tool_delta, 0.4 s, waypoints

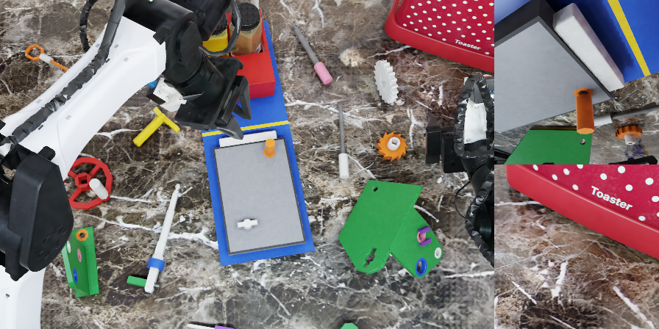R 329 790 379, 3 49 87, 98 -18 7, 95. L -17 740 347, 47 87 -14, 37 -5 93, 30. Camera 853, -1 93 36, 100 1 0

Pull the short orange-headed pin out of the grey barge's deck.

L498494502504498497499
